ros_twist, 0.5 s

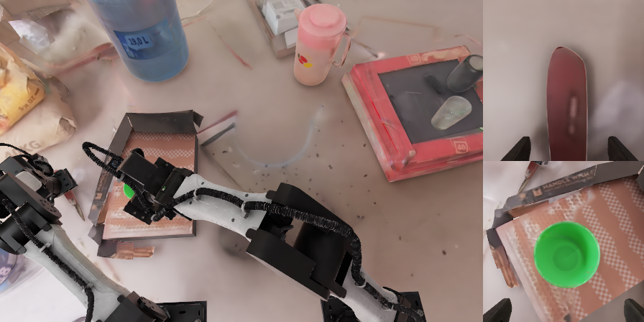R 292 264 245, 30 52 -80, 87 -50 1, 94. L 400 639 20, 33 21 -92, 54 -84 0, 63. Camera 59 14 911, 41 3 -91, -4 -100 -5

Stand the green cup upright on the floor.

right_twist: {linear: {x: 0.013, y: 0.021, z: -0.038}, angular: {x: 0.00, y: 0.00, z: 0.00}}
right_gripper: {position: 0.094}
left_twist: {linear: {x: -0.015, y: -0.011, z: 0.085}, angular: {x: 0.00, y: 0.00, z: 0.00}}
left_gripper: {position: 0.064}
